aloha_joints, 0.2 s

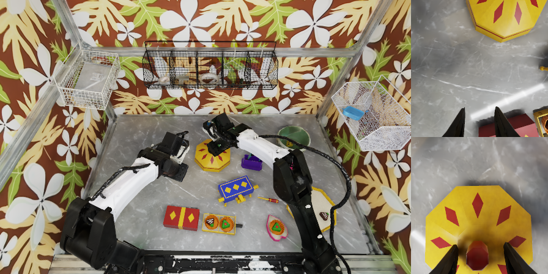R joints 33 134 116 -42 -3 -7, 471 20 72, 37 31 -88, 64 -77 0, 51. L joints -24 84 64 -46 1 1, 312 165 134, 36 -17 -92, -42 -91 0, 34. Camera -117 59 888, 63 0 -78, 0 -100 0
[-0.411, 1.475, 1.124, -0.802, 0.014, 0.015, 0.37, 0.570, 2.345, 2.016, -0.733, -0.058, -0.115, 0.55]

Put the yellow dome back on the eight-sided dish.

[-0.411, 1.475, 1.124, -0.802, 0.014, 0.015, 0.37, 0.575, 2.356, 2.038, -0.735, -0.051, -0.108, 0.55]
